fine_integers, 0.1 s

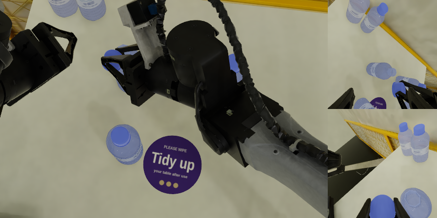R 317 88 202, 36 85 -38, 75 -51 -42, 30. L 298 173 241, 69 -19 -69, 36 -74 56, 73. Camera 92 -22 701, 29 4 -96, 13 -99 0
31696,8816,20218,-19720,-7203,-9545,3024,29787,17278,24079,24264,7893,9035,7301

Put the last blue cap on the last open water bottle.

32370,5993,19174,-20671,-9761,-12032,0,30931,17607,23126,24857,12677,5449,7404
